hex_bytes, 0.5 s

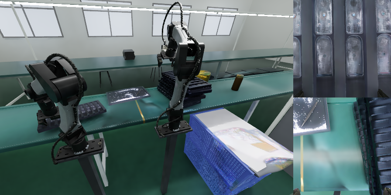R 129 201 789, -14 89 44, 96 2 27, 93. L -514 445 505, -25 94 24, 82 7 57, 78. Camera 509, 0 50 87, 100 0 0

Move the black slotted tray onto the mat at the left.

80080080080080080000082F60C8C28077FD7D93D5
